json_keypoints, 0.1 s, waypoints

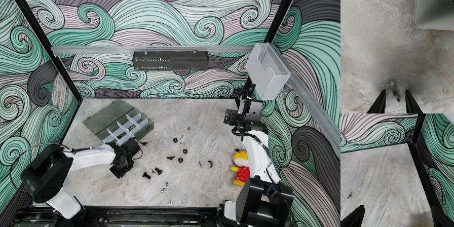R 400 -400 245, 76 -15 -64, -20 -98 0, 92. L 220 164 14, 11 12 -99, 78 -63 1, 27. Camera -109 -85 866, 64 1 -76, 1 -100 -1
{"right": {"points": [309.1, -381.6, 321.0, 410.9, -344.9, 244.9, 389.0, -454.3, 244.5]}, "left": {"points": [207.1, 149.5, 132.7, 238.3, 149.7, 14.4, 201.6, 179.2, 14.2]}}

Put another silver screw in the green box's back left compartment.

{"right": {"points": [307.9, -381.4, 320.6, 410.3, -344.6, 245.2, 388.6, -454.1, 244.8]}, "left": {"points": [207.3, 149.0, 132.6, 227.7, 158.2, 14.3, 212.1, 170.7, 14.3]}}
